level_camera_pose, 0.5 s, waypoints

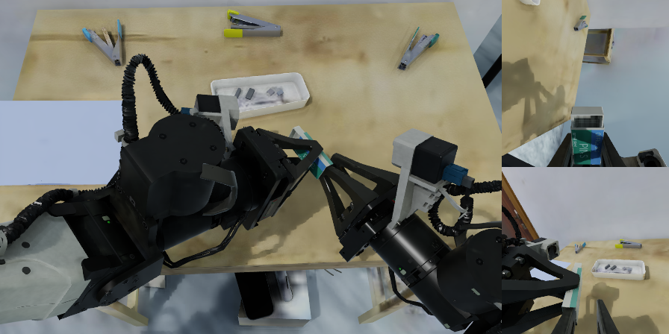R 95 414 210, -60 2 80, 76 31 57, 20. L 65 407 220, 79 32 52, 26 -95 18, 26. Camera 555, 1 89 45, 100 -1 0
R524603303440502580576531557020 L516602305579532552526405518026

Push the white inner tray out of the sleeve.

R530598295438524575579525557021 L517602305580532551534406505024
